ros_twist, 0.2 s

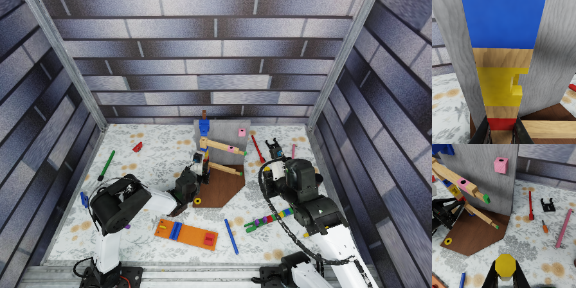R 261 -224 263, 79 25 -56, 31 -95 0, 18. L 413 -4 119, 94 -32 -13, -32 -95 -3, 24. Camera -122 -53 875, 64 0 -77, 0 -100 0

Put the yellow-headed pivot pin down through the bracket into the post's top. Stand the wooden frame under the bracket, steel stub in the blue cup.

right_twist: {linear: {x: 0.000, y: 0.000, z: 0.000}, angular: {x: 0.00, y: 0.00, z: 0.00}}
right_gripper: {position: 0.000}
left_twist: {linear: {x: 0.011, y: -0.002, z: -0.001}, angular: {x: -0.01, y: 0.12, z: 0.02}}
left_gripper: {position: 0.000}
